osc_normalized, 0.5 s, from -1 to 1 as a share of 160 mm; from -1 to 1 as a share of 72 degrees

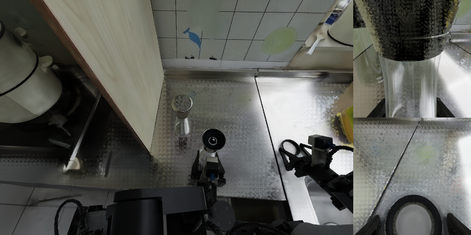R 278 -382 199, 86 26 -44, 28 -96 -3, 81. L 219 -71 242, 100 -5 -6, -5 -100 0, 55. Camera 61 0 747, 51 7 -86, 8 -100 -3

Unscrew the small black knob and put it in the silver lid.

[0.021, 0.423, 0.429, -0.103, 0.172, 0.079, -0.59, 0.000, 0.000, 0.000, 0.000, 0.000, 0.000, 0.68]
